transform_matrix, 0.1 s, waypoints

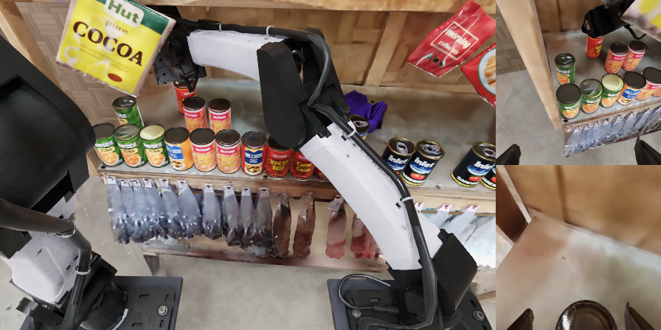R 535 199 114, 75 25 -61, 33 -94 2, 68. L 203 355 222, 84 -26 -48, -29 -96 1, 86. Camera -129 12 494, 67 1 -74, 2 -100 0
right matrix: 0.576 0.329 0.748 0.535 0.214 -0.944 0.250 0.199 0.789 0.016 -0.615 0.114; gripper: 0.068
left matrix: 0.458 -0.295 0.838 0.203 -0.136 -0.956 -0.262 0.355 0.878 0.006 -0.478 0.222; gripper: 0.086

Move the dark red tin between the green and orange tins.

right matrix: 0.627 0.366 0.687 0.523 0.250 -0.930 0.268 0.186 0.738 0.004 -0.675 0.111; gripper: 0.069
left matrix: 0.455 -0.298 0.839 0.202 -0.142 -0.954 -0.262 0.356 0.879 0.000 -0.477 0.223
